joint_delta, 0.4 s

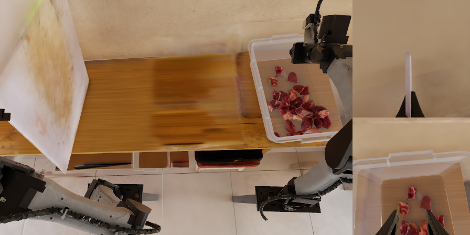R joints -6 104 89 -36 -4 -5, 487 -351 185, 62 1 -78, 1 -100 0, 39. L joints 68 47 80 19 64 -35, 180 347 619, 94 -10 34, -2 -97 -23, 3. Camera -6 22 872, 34 7 -94, 2 -100 -7

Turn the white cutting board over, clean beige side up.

R500500500500500500501 L228463534176224758497
